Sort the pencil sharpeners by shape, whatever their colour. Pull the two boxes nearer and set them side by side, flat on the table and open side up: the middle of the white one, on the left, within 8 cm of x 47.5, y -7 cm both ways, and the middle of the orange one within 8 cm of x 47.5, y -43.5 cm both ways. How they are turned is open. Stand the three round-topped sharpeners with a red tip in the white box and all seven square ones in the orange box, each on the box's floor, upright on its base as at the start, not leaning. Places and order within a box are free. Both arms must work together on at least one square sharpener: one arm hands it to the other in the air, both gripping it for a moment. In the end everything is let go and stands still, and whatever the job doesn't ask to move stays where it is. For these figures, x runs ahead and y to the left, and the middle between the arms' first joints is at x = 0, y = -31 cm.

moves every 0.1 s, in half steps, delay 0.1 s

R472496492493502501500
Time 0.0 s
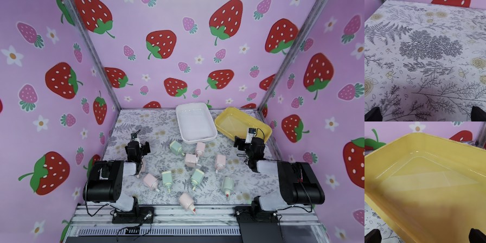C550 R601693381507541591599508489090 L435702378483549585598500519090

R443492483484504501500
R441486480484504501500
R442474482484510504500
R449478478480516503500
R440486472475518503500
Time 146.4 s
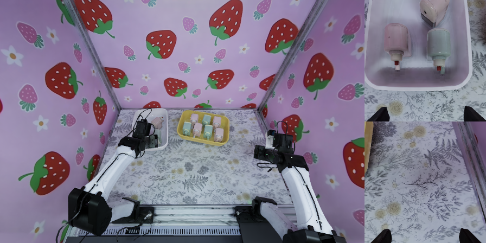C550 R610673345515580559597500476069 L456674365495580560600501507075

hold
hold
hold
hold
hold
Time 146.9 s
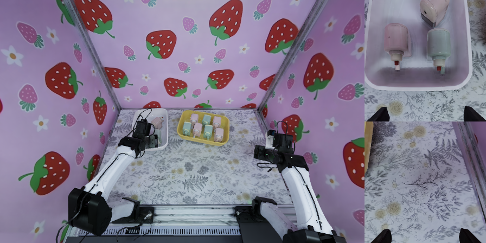C550 R610673345515580559597500476069 L456674365495580560600501507075

done
